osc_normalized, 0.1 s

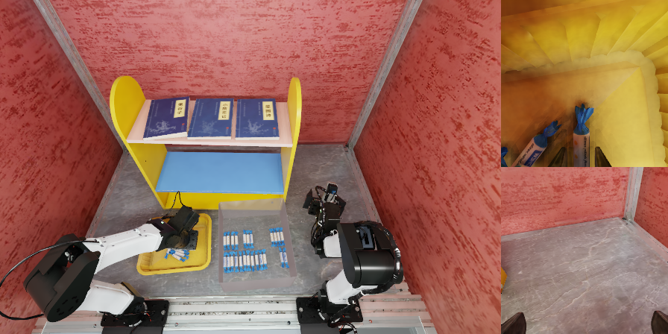R 372 -344 115, 95 -21 -23, -23 -97 -5, 93. L 231 172 25, 32 -3 -95, -9 -100 1, 21. Camera -118 -62 887, 63 0 -77, -1 -100 -1

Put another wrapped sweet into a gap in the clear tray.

[0.000, 0.000, 0.000, 0.000, 0.000, 0.000, -1.00, 0.000, 0.000, -0.003, 0.000, 0.000, 0.000, 0.55]
